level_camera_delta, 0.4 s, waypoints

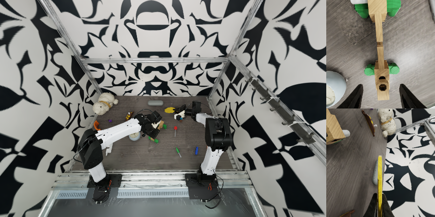R 97 666 520, -88 29 39, -11 -90 41, 5. L -71 697 325, 12 98 17, 85 -1 -52, 53. Camera 801, 0 78 63, 100 -1 0

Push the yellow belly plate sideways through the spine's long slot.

R501503500499501500495 L497486498505497499499
